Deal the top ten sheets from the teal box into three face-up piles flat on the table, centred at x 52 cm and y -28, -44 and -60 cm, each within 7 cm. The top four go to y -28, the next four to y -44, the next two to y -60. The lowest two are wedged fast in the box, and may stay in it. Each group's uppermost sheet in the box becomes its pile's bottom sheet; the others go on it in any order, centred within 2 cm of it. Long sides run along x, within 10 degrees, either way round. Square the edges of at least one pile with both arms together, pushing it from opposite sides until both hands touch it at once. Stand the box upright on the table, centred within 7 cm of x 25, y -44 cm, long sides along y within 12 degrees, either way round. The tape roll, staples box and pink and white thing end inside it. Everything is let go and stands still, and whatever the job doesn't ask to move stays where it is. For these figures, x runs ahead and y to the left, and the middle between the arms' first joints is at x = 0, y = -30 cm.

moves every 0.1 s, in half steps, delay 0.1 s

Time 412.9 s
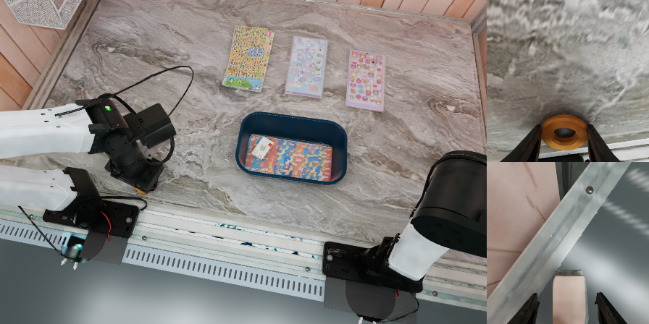C565 R622677225521584450409498459057 L447677322500600500590500457045

R500502498 L508456500
L504464497
L503468495
R500504498 L504470497
R500504498 L505470497
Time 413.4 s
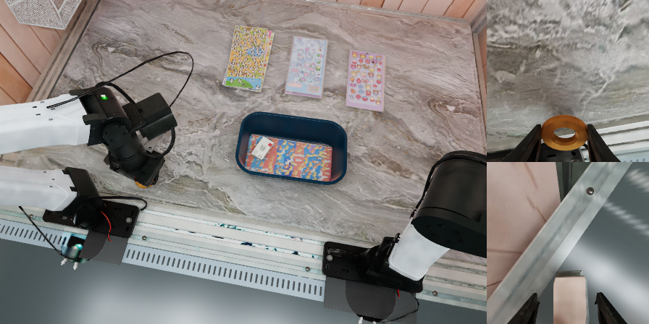C565 R622677224521584450409498459057 L448672323500600500590500456045

R500504498 L506470499
L506472499
L506478499
L504484497
L504486497
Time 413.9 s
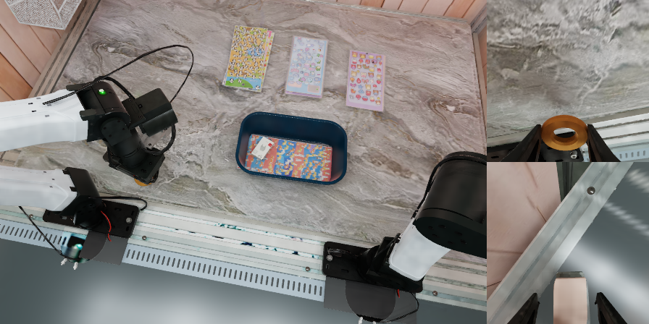C565 R622678224521584450409498458057 L449669323499600500590501456045

L504486497
L504486499
L506486499
L506486499
L506486499
L506486499
L506486499
L504488501
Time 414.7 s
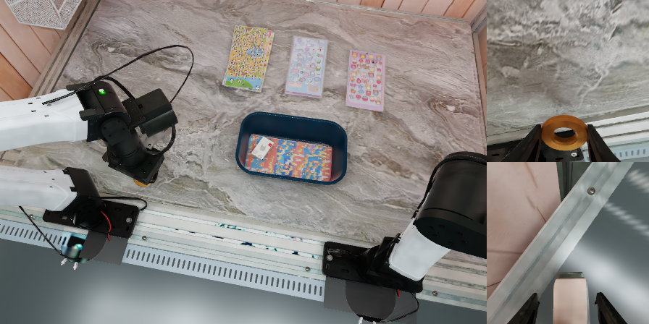C565 R622678224521584450409498458057 L449669322499600500590501456045

L502494500
hold
hold
hold
R498500500500500500495 L526484505
